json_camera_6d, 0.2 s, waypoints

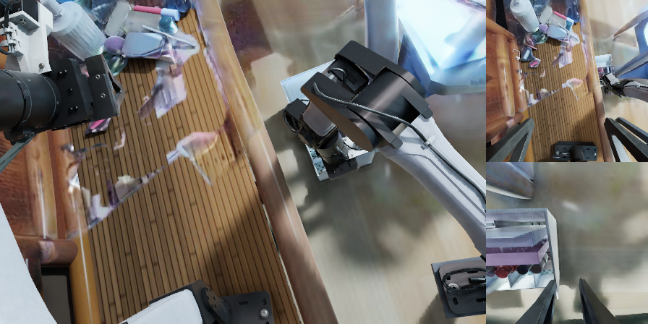R 240 9 964, 42 31 85, 25 87 -43, 32. L -201 -77 512, 17 -15 97, 95 -23 -20, 92. Camera 1058, -25 -32 -91
{"right": {"position": [0.240, 0.009, 0.964], "rotation": [0.875, -0.392, -0.286, 0.246, 0.866, -0.434], "gripper": 0.032}, "left": {"position": [-0.201, -0.077, 0.512], "rotation": [-0.252, -0.962, -0.105, 0.952, -0.228, -0.202], "gripper": 0.092}}

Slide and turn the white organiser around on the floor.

{"right": {"position": [0.244, 0.003, 0.991], "rotation": [0.882, -0.384, -0.275, 0.260, 0.881, -0.395], "gripper": 0.033}, "left": {"position": [-0.201, -0.077, 0.512], "rotation": [-0.252, -0.962, -0.105, 0.952, -0.228, -0.202], "gripper": 0.092}}
